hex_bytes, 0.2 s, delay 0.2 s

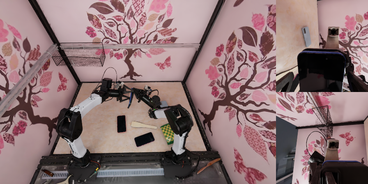R -25 631 544, -78 -28 56, -31 95 4, 6. L -60 658 517, 93 33 16, 34 -94 -3, 92. Camera 893, 0 77 64, 100 0 0

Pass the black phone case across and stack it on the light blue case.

800800800800800800FFF8017EA7FA81C7FE80500A
